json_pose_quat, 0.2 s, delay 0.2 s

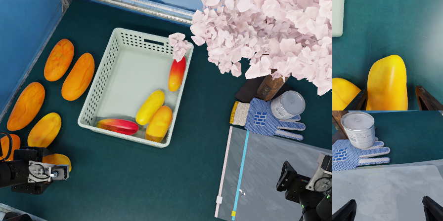R 371 -309 59, 81 1 -59, 1 -100 -1, 92. L 173 345 37, 36 -23 -91, -92 -27 -29, 69. Camera 161 6 762, 35 11 -93, 31 -95 0
{"right": {"position": [0.371, -0.309, 0.059], "rotation": [0.005, -0.890, 0.000, -0.455], "gripper": 0.092}, "left": {"position": [0.173, 0.345, 0.037], "rotation": [0.021, -0.768, 0.603, -0.215], "gripper": 0.069}}

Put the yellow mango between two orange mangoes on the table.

{"left": {"position": [0.194, 0.328, 0.132], "rotation": [0.016, -0.807, 0.541, -0.235]}}
